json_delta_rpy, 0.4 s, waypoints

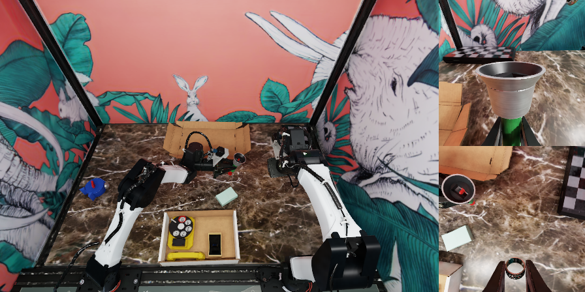R 330 -270 193, 49 8 -87, 17 -99 1, 20. L 424 -129 71, 5 -99 -15, -100 -5 -2, 21. Camera -126 -58 870, 64 -1 -77, -1 -100 0

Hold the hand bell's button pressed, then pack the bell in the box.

{"right": {"position": {"x": 0.3, "y": 0.0, "z": 1.0}, "rotation": {"roll": -0.2, "pitch": -0.1, "yaw": 0.4}, "grip": 0.17}, "left": {"position": {"x": -1.7, "y": 2.5, "z": -15.4}, "rotation": {"roll": 1.8, "pitch": 1.9, "yaw": 1.0}, "grip": 0.00}}
